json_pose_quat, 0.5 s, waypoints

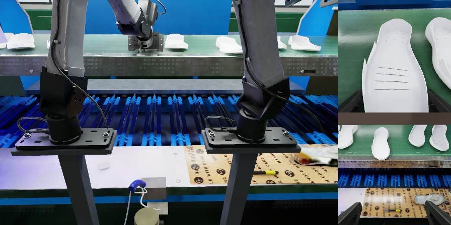R 193 -377 192, 82 2 -57, 2 -100 -1, 92. L 508 56 20, 92 2 -39, 2 -100 -2, 89. Camera -418 -6 192, 89 -3 -46, -3 -100 1
{"right": {"position": [0.193, -0.377, 0.192], "rotation": [0.009, -0.887, -0.004, -0.461], "gripper": 0.092}, "left": {"position": [0.508, 0.056, 0.020], "rotation": [0.012, -0.833, -0.002, -0.553], "gripper": 0.089}}

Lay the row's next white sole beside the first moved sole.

{"right": {"rotation": [0.010, -0.887, -0.004, -0.462]}, "left": {"position": [0.507, 0.053, 0.020], "rotation": [0.010, -0.833, 0.000, -0.553], "gripper": 0.092}}
